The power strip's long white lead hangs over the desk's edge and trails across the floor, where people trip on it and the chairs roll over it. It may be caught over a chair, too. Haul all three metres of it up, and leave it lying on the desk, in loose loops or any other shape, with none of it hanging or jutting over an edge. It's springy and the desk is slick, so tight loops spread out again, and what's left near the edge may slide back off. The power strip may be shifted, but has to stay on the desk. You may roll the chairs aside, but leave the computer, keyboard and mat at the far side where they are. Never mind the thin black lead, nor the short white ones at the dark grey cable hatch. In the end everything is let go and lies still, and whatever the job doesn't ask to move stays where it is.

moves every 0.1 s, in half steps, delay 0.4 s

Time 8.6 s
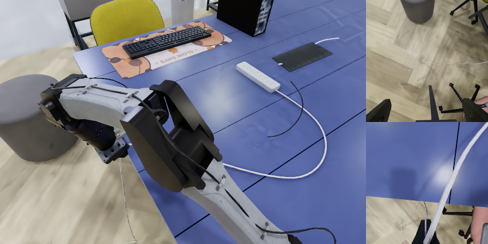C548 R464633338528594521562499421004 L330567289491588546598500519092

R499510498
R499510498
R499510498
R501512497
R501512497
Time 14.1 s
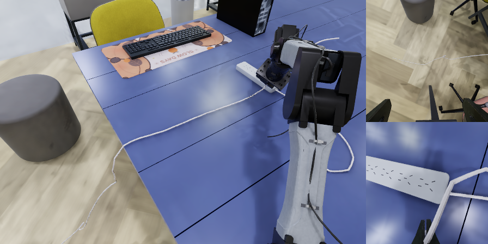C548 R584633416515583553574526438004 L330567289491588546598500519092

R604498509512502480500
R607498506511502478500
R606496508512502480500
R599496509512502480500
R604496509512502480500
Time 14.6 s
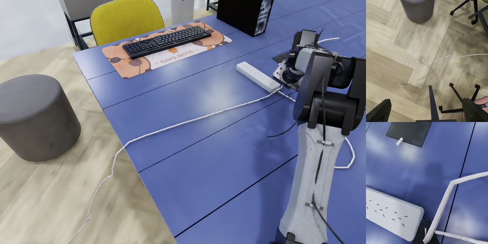C548 R602634419524576560576523440004 L330567289491588546598500519092

R607496507512502480500
R604498505512502480500
R594504503509500486500
R588504504506500490500
R576498503503500494500
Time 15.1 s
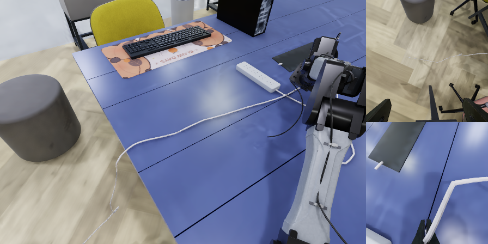C548 R620636421534569565578519440004 L330567289491588546598500519092

R561498500
R540498499
R528500501
R524496499504498498540
R525494496504500498540
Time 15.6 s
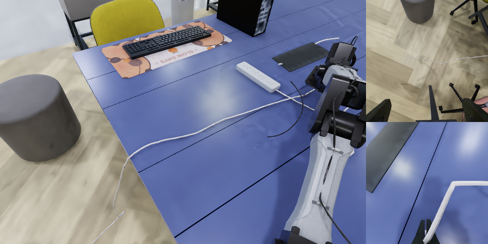C548 R636638422539564566578516439004 L330567289491588546598500519092

R521494496504500498527
R512494501504500500508
R505494502
R504496503
R504496503
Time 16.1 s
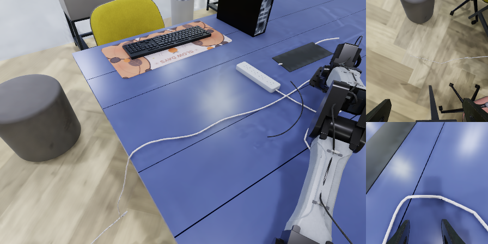C548 R639638422539564566578515440045 L330567289491588546598500519092

hold
R498470492
R492442484
R485412476
R484368479506500499500
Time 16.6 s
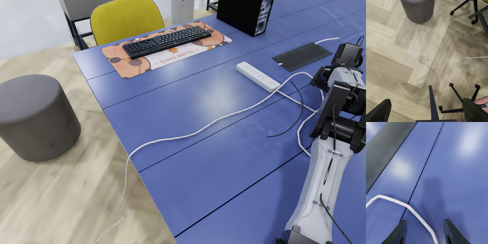C548 R640638422539563567578515440050 L330567289491588546598500519092

R485334481511500494500
R489360488511500494500
R486378482507500496500
R487426484
R489448488
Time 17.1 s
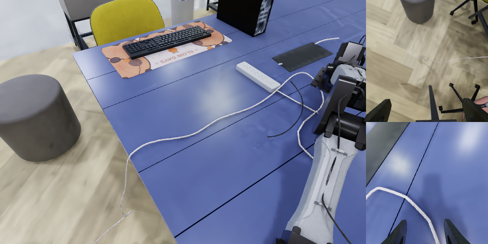C548 R639634418538567564578514439050 L330567289491588546598500519092

R491456491
R492454493
R492454493
R492452493
R493454495
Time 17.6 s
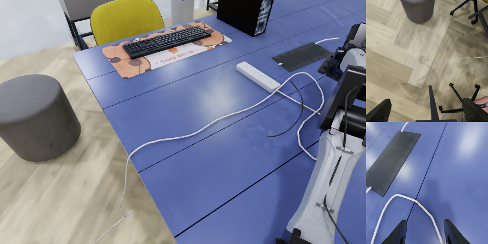C548 R638622417539564566578515439050 L330567289491588546598500519092

R495464498
R497486499
R497506499
R497514499
R497512499
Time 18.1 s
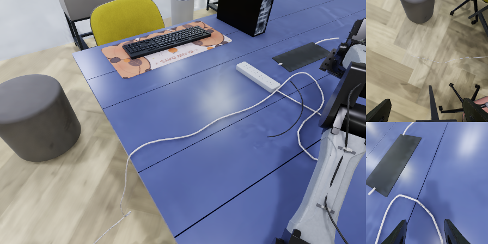C548 R637616416540563567578515439050 L330567289491588546598500519092

R498510501
R498508501
R499506503
R499506503
R501504502
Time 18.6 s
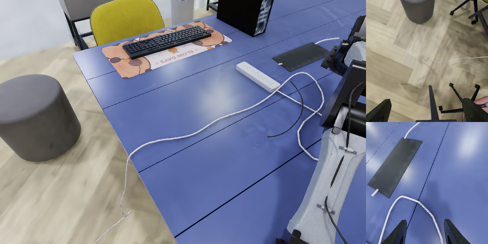C548 R637615416540563567578515439050 L330567289491588546598500519092

R501504502
R501504502
R499504503
R501504502
R501504502
R501504502
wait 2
R493506504499498503500
R466508513499498507500
R428514526498498513500
R381520539497496520500
R326524552493494526500
R285526551491496530500
R264524539490500532500
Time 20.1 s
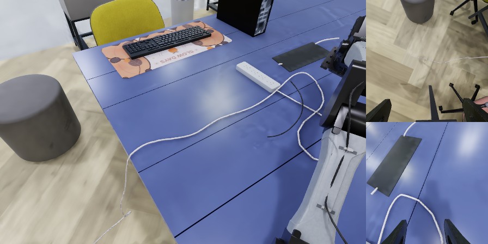C548 R637616415539564566578515439050 L330567289491588546598500519092

R247522521485504532500
R235522493481508532500
R226516471479512529500
R221508444477514525500
R226500415476516519500
